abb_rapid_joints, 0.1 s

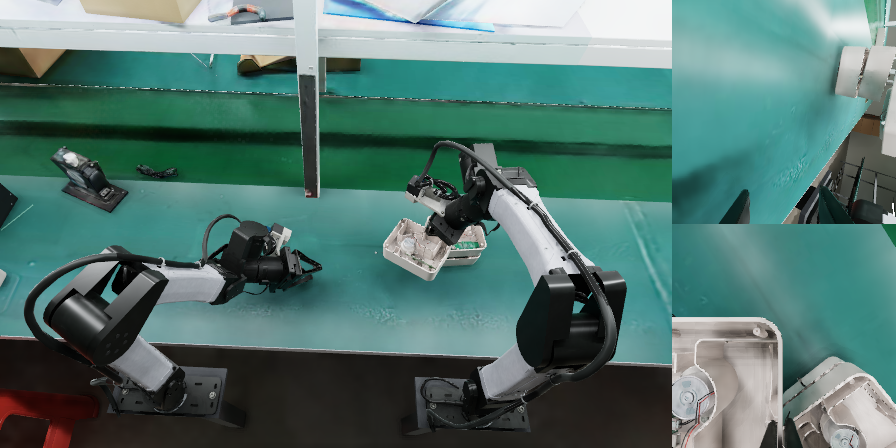R joints 6 95 77 -60 -18 -48, 336 -218 142, 17 35 -92, 84 -54 -5, 3. L joints -31 94 31 24 36 -64, 262 38 58, 24 -82 -52, 15 -50 85, 38. Camera -100 -19 884, 51 1 -86, 4 -100 1
T_ROB_R: MoveAbsJ [6.2,95.0,77.1,-59.7,-18.5,-47.7], vmax, fine, tool0;
T_ROB_R: g_MoveTo 3.1;
T_ROB_L: MoveAbsJ [-30.6,94.4,30.7,23.6,36.3,-64.2], vmax, fine, tool0;
T_ROB_L: g_MoveTo 38.3;

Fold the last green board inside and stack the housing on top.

T_ROB_R: MoveAbsJ [-0.1,102.4,89.3,-66.7,-27.4,-71.1], vmax, fine, tool0;
T_ROB_R: g_MoveTo 0.0;
T_ROB_L: MoveAbsJ [-30.4,95.0,30.5,23.9,35.4,-64.6], vmax, fine, tool0;
T_ROB_L: g_MoveTo 39.0;
